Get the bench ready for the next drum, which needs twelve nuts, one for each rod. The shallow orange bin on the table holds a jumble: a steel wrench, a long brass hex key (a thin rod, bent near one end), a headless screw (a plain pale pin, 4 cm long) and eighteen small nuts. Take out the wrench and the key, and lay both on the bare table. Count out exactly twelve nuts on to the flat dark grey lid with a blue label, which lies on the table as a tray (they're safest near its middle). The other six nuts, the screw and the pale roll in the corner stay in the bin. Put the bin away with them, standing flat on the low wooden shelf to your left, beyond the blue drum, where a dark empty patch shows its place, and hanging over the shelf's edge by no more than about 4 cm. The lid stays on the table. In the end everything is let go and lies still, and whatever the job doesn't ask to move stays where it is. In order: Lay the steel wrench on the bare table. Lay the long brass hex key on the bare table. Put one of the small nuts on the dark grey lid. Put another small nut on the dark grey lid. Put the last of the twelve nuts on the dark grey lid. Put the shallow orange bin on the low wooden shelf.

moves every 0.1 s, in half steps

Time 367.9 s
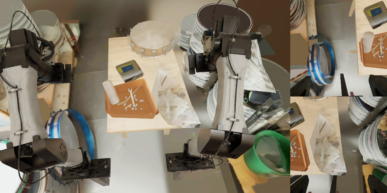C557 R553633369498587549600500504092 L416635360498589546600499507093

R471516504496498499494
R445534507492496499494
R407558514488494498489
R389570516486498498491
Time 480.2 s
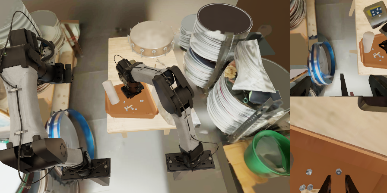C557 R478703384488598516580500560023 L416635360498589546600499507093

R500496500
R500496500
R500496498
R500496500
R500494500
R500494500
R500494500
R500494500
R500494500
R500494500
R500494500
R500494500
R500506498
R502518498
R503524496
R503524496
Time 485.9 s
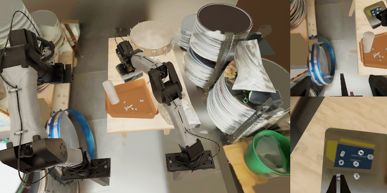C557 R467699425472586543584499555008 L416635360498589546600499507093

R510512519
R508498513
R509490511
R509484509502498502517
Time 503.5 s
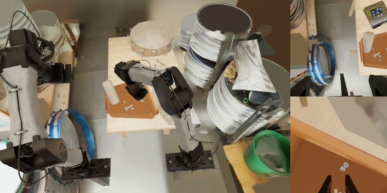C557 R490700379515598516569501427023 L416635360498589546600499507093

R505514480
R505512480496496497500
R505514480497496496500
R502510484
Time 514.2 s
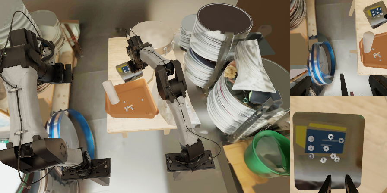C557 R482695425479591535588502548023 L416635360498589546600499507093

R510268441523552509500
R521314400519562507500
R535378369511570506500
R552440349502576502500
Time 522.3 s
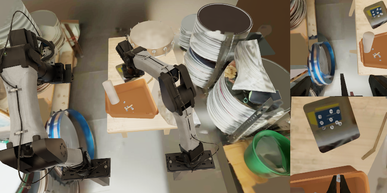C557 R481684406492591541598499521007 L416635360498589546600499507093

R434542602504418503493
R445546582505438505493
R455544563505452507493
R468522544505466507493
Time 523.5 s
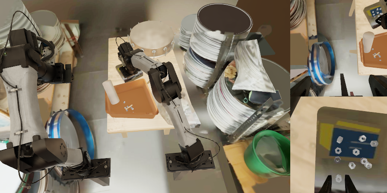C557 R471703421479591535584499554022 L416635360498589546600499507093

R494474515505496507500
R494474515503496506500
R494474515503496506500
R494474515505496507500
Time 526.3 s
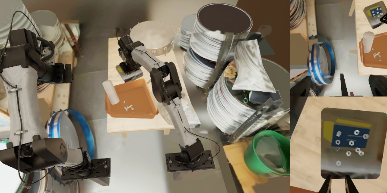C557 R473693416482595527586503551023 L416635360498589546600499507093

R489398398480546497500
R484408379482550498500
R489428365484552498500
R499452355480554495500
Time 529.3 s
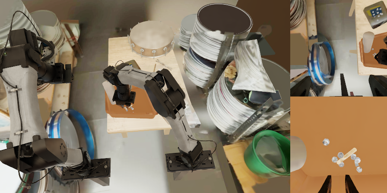C557 R471700364497600492599502486023 L416635360498589546600499507093

R507514491497502496500
R505514491
R505512491497502496500
R507512491497502496500
R507512491497502496500
R507512491497502496500
R507512491497502496500
R507512491497502496500
R507512491
R505512493
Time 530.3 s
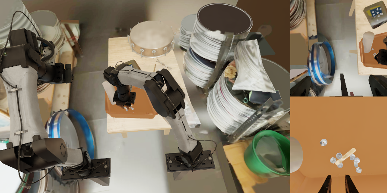C557 R472701363498600491599500485023 L416635360498589546600499507093

R503506494
R501502496
hold
hold
R505518495
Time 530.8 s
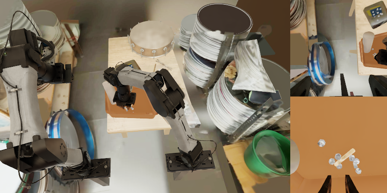C557 R472702363499600490599500485023 L416635360498589546600499507093

R509534491
R509540493
R504536499
R500520502
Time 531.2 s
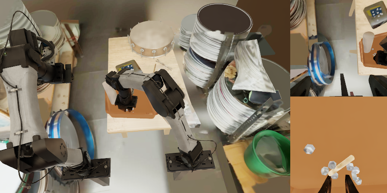C557 R474707361499599490599499485023 L416635360498589546600499507093

R500516502
R500516502
R500516502
R500516502
R500516502
R500516502
R500516502
R500516502
R500516502
R500516502502498500476
R500516502502498500476
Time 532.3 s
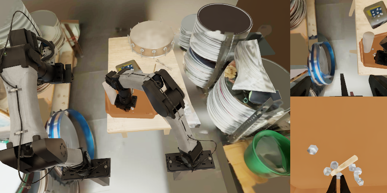C557 R473707362498600490599500485007 L416635360498589546600499507093

R504516499500498498493
R504512499500498498493
R506512499500498498493
R504512499
R504512499
R506512499
R506512499
R506512499
R504512497
R504512499
R506512499
R506480499502496498493
R506448501506492499493
R503394506512486502493
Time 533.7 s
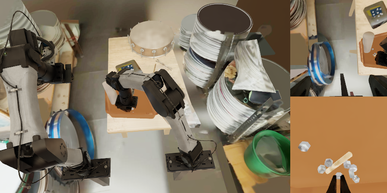C557 R476706359502599486599496486007 L416635360498589546600499507093

R491344521521480507493
R476310563536472519493
R476304592543464524493
R489352628548454520493
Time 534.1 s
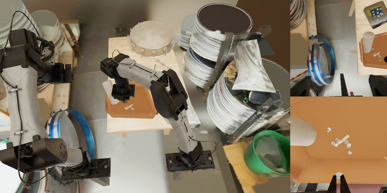C557 R472683365499600496600501498007 L416635360498589546600499507093

R506398656550448517493
R517440676549446510493
R519472680546444504493
R515500675542442501493
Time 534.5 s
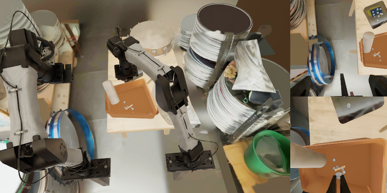C557 R473676391488598517598508521007 L416635360498589546600499507093

R516508670544440502493
R514534655540444501493
R512556637534450500493
R509574600524460499493
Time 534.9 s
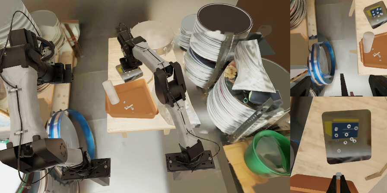C557 R475685417480592533590504543007 L416635360498589546600499507093

R507584571516466498493
R507568541510474497493
R507556527506480499493
R508538519504486499493
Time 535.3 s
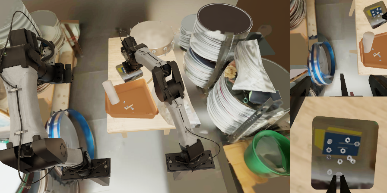C557 R475697423477590536585501553007 L416635360498589546600499507093

R508522517504490501493
R508512513504494501493
R509506511
R509502509502498500517
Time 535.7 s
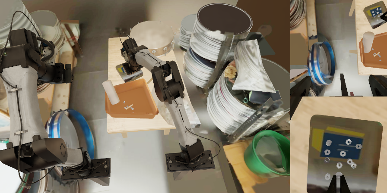C557 R475699424476590536584501555009 L416635360498589546600499507093

R509498511502498500517
R509498511502498500512
R509498511
R509498511
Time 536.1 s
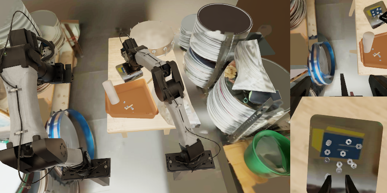C557 R475699424476590536584501555023 L416635360498589546600499507093

R509496511
R509496511
R509496511
R509498511
R509496511
R507498509
R505496509
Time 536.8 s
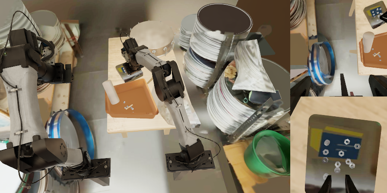C557 R476699424476590536583500555023 L416635360498589546600499507093

R505498509
R505498509
R503498508
R505498509
R505498509
R503496508
R503496508
R505496509
R505496509
R505496509
R503496508
R505496509
R503496508
R501496506
R501496506
R501496506
R503466494494504499500
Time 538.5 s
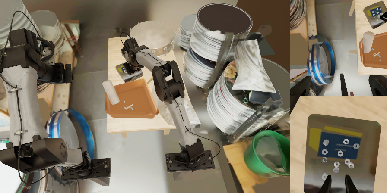C557 R476700424477591534583501555023 L416635360498589546600499507093

R502436482488510496500
R500396458482522498500
R494368439480534497500
R492390404478542497500
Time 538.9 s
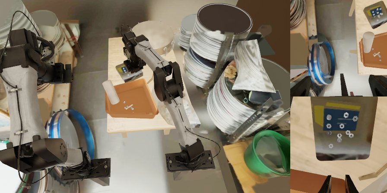C557 R480690414485597519587504549023 L416635360498589546600499507093

R485416387480544497500
R494450358474544495500
R504450347475546493500
R506448344476546495500
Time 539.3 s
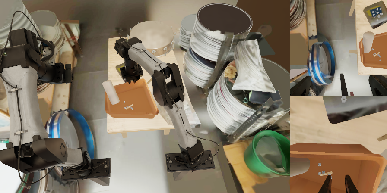C557 R480685390495600501596505528023 L416635360498589546600499507093

R505452341476546495500
R504488349472548494500
R503520357467550494500
R502554395471544494500
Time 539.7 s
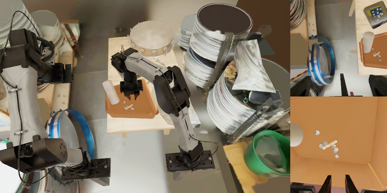C557 R482689366501599483600500508023 L416635360498589546600499507093

R497572433478538497500
R494554465488528500500
R497540479490520499500
R495528489494512499500
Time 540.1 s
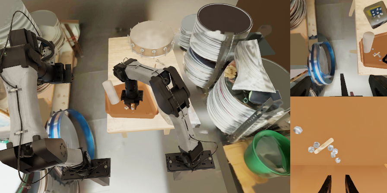C557 R481698360499597476600500495023 L416635360498589546600499507093

R497526492494508497500
R501516490496506497500
R501508494
R501502496
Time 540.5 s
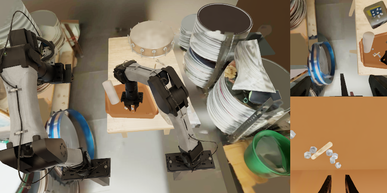C557 R481701360499597474600499493023 L416635360498589546600499507093

R499500496
R499500496
hold
hold
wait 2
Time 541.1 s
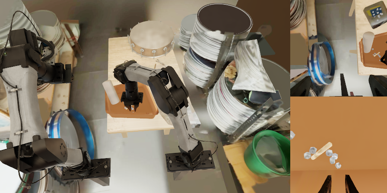C557 R481701359499597474600499492023 L416635360498589546600499507093

hold
hold
hold
hold
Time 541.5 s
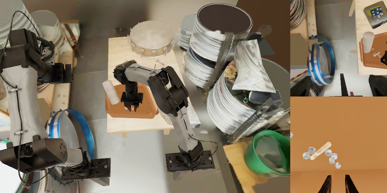C557 R481701359499597474600499491023 L416635360498589546600499507093

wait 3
R500510500
R498524500
R500532498
R500536498
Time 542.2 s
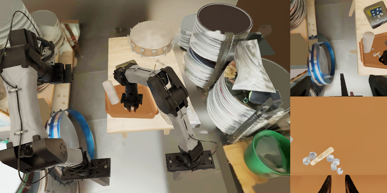C557 R480704359497597476600501492023 L416635360498589546600499507093

R503528496
R504522497
R504514497
R502512498
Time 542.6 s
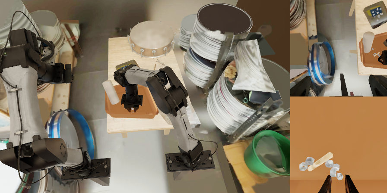C557 R480706359498597475600500492023 L416635360498589546600499507093

R502512498
R502512498
R502512498
R502512498
R502510498
R502508498
R502504500
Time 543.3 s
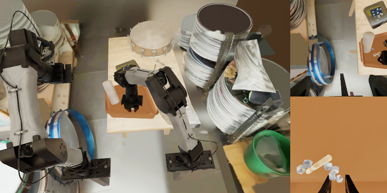C557 R481707359498597475600500492023 L416635360498589546600499507093

R502504500
R502504500498500500477
R502504500498500500477
R502504500500500500492
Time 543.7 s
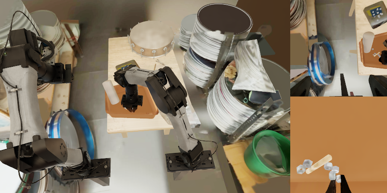C557 R481707359498597474600500492009 L416635360498589546600499507093

R502504500500500500492
R502504500500500498492
R502470502504496501492
R501436504510490501492
R499386526521482507492
R489340555534474515492
R485338613553462523492
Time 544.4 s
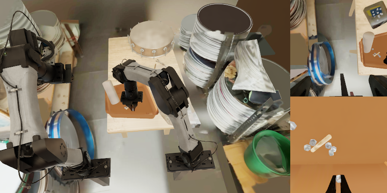C557 R481695360500598478600500499009 L416635360498589546600499507093

R490366650561454524492
R508418670558452516492
R521452680553454509492
R518482684550452505492
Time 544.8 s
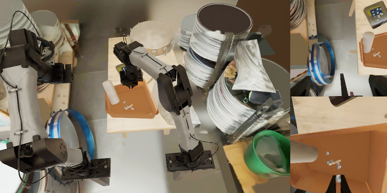C557 R479682386489599506598510519009 L416635360498589546600499507093

R517498678546452502492
R516514672546450502492
R516522668548450504492
R516542639540456501492
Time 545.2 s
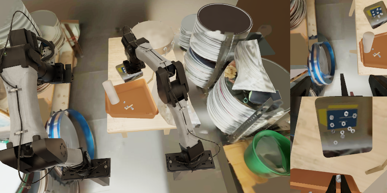C557 R480688414481594527591507541009 L416635360498589546600499507093

R515558613531464498492
R510552576520472499492
R505540551514478500492
R506518535510484501492
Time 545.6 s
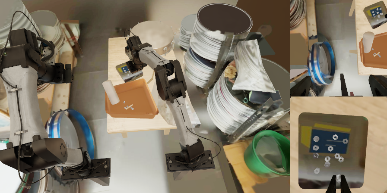C557 R480698426477591535585501552009 L416635360498589546600499507093

R507512525508488501492
R508510517504492501492
R511508511
R513506508500496498516
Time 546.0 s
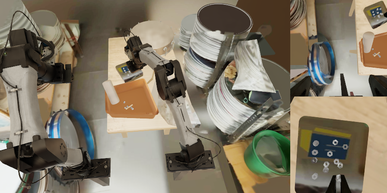C557 R480699427475590537583501555010 L416635360498589546600499507093

R513504508500498498516
R513502508500498500512
R513502508
R513502508
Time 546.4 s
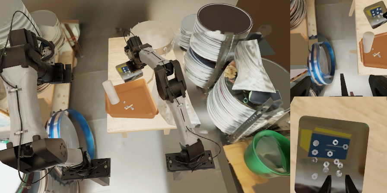C557 R480699427475590537583500555023 L416635360498589546600499507093

R513502508
R513502508
R509502507
R505502505
